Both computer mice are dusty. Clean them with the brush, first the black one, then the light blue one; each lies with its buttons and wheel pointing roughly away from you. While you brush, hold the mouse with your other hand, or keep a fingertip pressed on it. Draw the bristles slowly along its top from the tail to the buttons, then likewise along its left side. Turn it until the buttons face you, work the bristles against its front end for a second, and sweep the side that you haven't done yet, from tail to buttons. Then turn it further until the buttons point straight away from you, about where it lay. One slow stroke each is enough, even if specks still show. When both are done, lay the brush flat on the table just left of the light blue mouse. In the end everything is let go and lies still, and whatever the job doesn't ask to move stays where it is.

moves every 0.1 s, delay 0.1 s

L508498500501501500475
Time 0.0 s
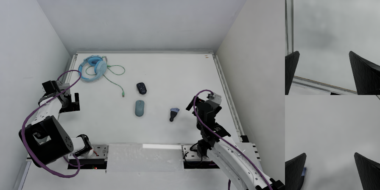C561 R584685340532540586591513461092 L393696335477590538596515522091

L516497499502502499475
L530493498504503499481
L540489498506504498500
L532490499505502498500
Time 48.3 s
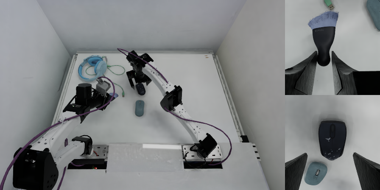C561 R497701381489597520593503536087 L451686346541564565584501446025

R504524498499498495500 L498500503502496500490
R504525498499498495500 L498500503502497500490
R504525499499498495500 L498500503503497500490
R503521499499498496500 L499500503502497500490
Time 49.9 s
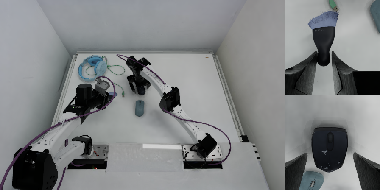C561 R499710380495599516592498538087 L450686347537563568587501451025

R499495501
R499495501
R499496501
R499496501
R499496501
R499496501
R499496501
R499496501
R499496501
R499496501
R499496501
R499496501
R499496501
R499496501501500501460
R499496501501500501460
R499496501501500501460
R499496501501500501460
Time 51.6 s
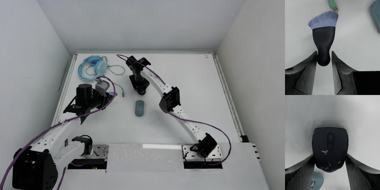C561 R499710380495599516592498538054 L450686347537563568587501451025

R499496501501500501460
R499496501501500501460
R498489503
R496482505
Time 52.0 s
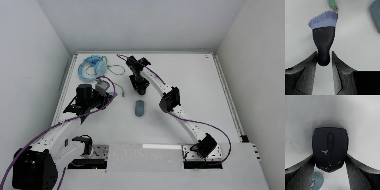C561 R499710380495598517592498538054 L450687347537563568587501451025

R499486506
R504494504
R510509500496492497490
R517523493493483494490
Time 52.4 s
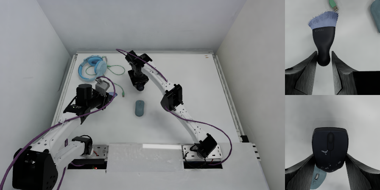C561 R496701383489596524592501539054 L450687347537563568587501451025

R522528485491476492490
R520526486491480493490
R521520487493478495490
R513505498500476502490
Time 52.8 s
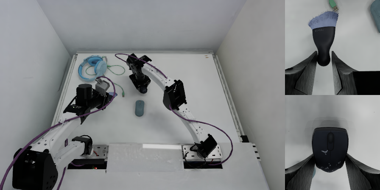C561 R501706380494599516585497552054 L450687347537563568587501451025

R517508495499472501490
R524512490496469499490
R526515491496468499490
R528518489495467498490
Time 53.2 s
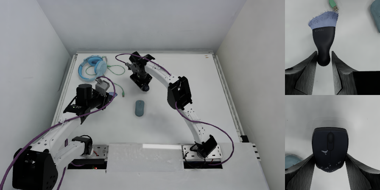C561 R504702382486597518570497572054 L450687347537563568587501451025

R531520486494467497490
R531518485494467498490
R530517484493467498490
R531516483493467498490
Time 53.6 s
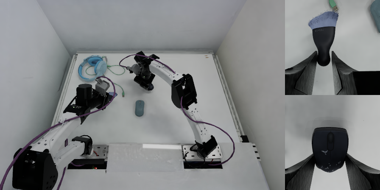C561 R510703383483598514550496587054 L450687347537563568587501451025

R530516483493467498490
R530518479492466498490
R529519478492467498490
R523519477492474498490
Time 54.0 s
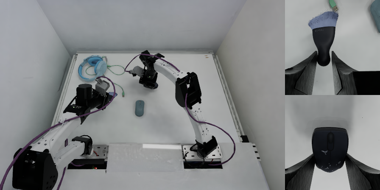C561 R517702384481598510520494598054 L450687347537563568587501451025

R521520477491476498490
R519521476491478498490
R519522475490478498490
R521523473489478498490
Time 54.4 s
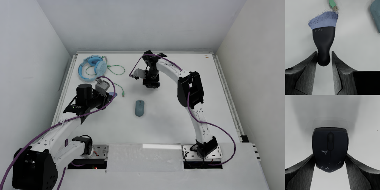C561 R520702385480598507498493600054 L450687347538563568587501451025

R521523473489477498490
R521523471489479498490
R519523469488484497490
R516523468488490498490
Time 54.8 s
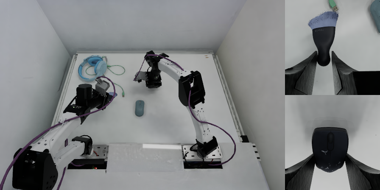C561 R523704386480598504480492598054 L450687347538563568587501451025

R513521468488494498490
R513521468487496498490
R512520470488498498490
R512519470488498498490
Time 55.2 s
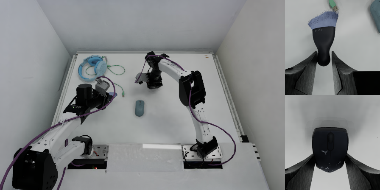C561 R523704386480598503474492596054 L450687347538563568587501451025

R512519470488499498490
R512519471488499498490
R511517475490500498490
R509514481492500498490
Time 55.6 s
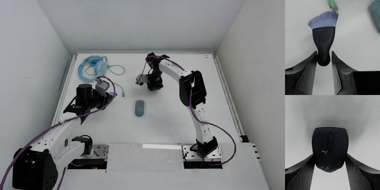C561 R524705383480598499473495596054 L450687347538563568587501451025

R507511487494500498490
R504506493497500499490
R502503497
R501503498
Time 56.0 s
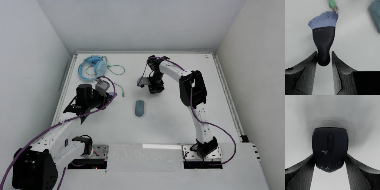C561 R526708379481598493473502596054 L450687347538563568587501451025

hold
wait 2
R500502501
R500504501
R500504501501500500535
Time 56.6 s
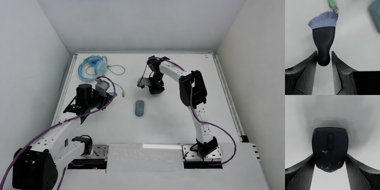C561 R526709378481598492473503596054 L450687347538563568587501451025

R499504502501500500535
R498502503501500500532
R498501504
R498501504
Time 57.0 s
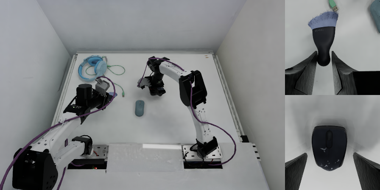C561 R527709377482598491473504596088 L450687347538563568587501451025

R498501504
R498501504
R498486504
R498471504
R499458503
R502452498
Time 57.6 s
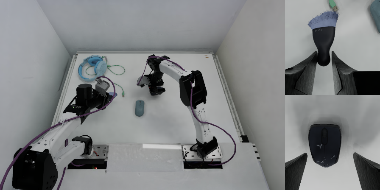C561 R525705380480598494473500596088 L450687347538563568587501451025

R505465493494516497500
R506479490490532496500
R507492489486551495500
R507505488481564494500
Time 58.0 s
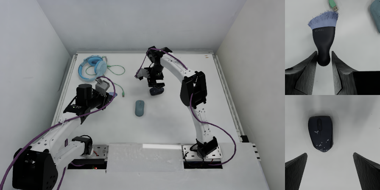C561 R524692381478597498485499599088 L450687347538563568587501451025

R508515488477573493500
R508521488475577493500
R508521486474579493500
R506517486475580494500
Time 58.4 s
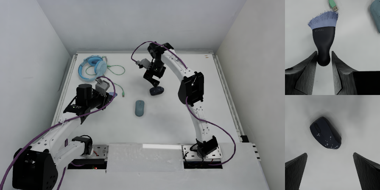C561 R525691382478598498546512588088 L450687347538563568587501451025

R503513488477581494500
R500513491478581494500
R499514492478581494500
R499515493477581494500
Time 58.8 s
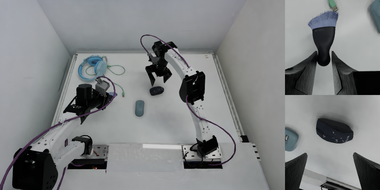C561 R526691380480598497593520532088 L450687347538563568587501451025

R498512495479581495500
R497504501483581495500
R496496504486581495500
R494492508488580495500
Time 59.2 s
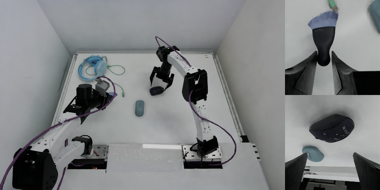C561 R527697376483598488594512467088 L450687347538563568587501451025

R495493509489575495500
R496498508489570495500
R498504507495551490500
R501509506500533485500
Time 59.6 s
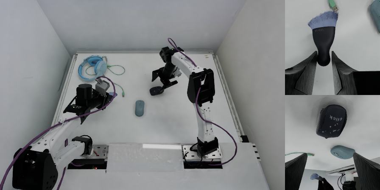C561 R525694377482598490545499411088 L450687347538563568587501451025

R503514506504518481500
R504520503506510478500
R505526502505506482500
R507530503503504487500
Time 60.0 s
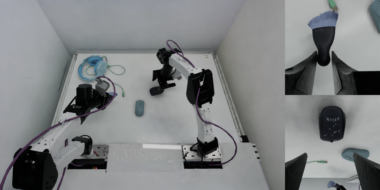C561 R524696378492600495527497404088 L450687347538563568587501451025

R511533502501504490500
R512528501500503492500
R511528501499503493500
R510527500499503493500
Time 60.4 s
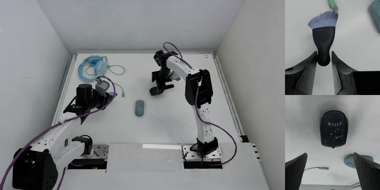C561 R524700379496600498526499403088 L450687347538563568587501451025

R510528500499502493500
R510530498498502493500
R511531498498502493500
R510531498498502493500
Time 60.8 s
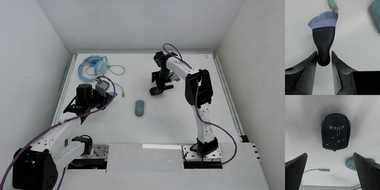C561 R524701379496600499526500403088 L450686347538563568587501451025

R510531497497502493500
R510528497497502493500
R511526497497502493500
R511526495496502492500
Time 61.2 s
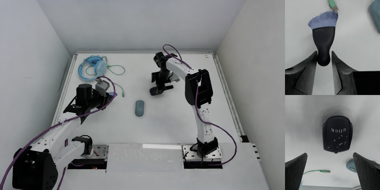C561 R523703380495600500526502403088 L450686347538563568587501451025

R512526494496502492500
R512526494496502492500
R511524495496502493500
R507516497497502495500
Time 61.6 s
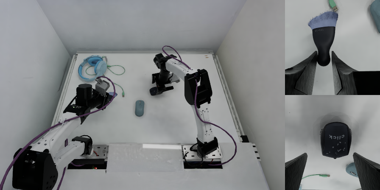C561 R525707379499600498525499403088 L450686347538563568587501451025

R503505500
R501498501
R500495501
R499495501
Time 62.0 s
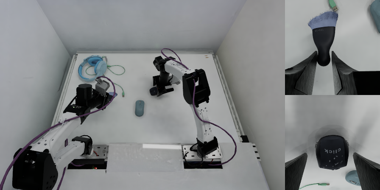C561 R527711378503600496523496403088 L450686347538563568587501451025

R499495501
R499495501
R498495501
R498495501
R498495502
R498495502
R498496502
R498496502
R498496502
R498496502
R498496501
R499497501
R499497500
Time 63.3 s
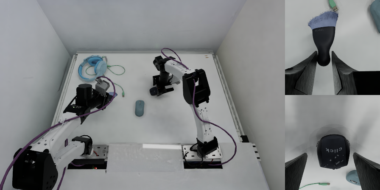C561 R526710379502600497523496403088 L450686347538563568587501451025

R499497500
R499497500501499501460
R499497500501499501460
R499498500501499501460
R500498499500500501460
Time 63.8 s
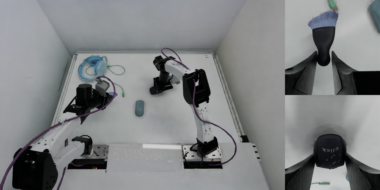C561 R526710379502600497523496403055 L450686347538563568587501451025

R500499498500500500460
R500500498500500500460
R500497499
R500493499
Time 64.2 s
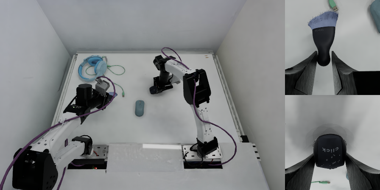C561 R526709379502600498523497403055 L450686347538563568587501451025

R501494499499483500490
R500495500499466500490
R500495501499446500490
R500502499498432499490
